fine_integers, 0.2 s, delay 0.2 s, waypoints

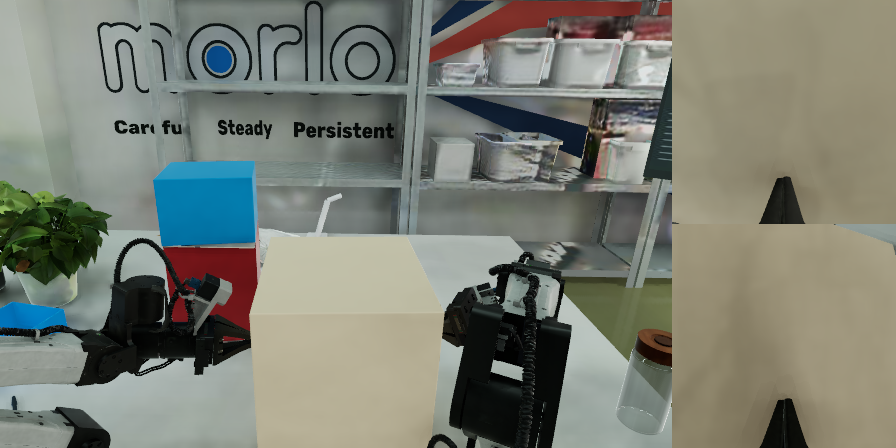R 200 -238 203, 52 76 -39, -10 -39 -91, 0. L 154 66 198, 24 -96 -13, -97 -24 -1, 0. Camera -493 -81 638, 94 1 -34, 2 -100 1
20031,-23818,20303,-19452,4611,-4817,0,15351,6600,19788,14886,-11778,13132,0

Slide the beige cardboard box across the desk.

19684,-23390,20190,-19214,4607,-4586,0,15349,6689,19410,14913,-11799,13038,0
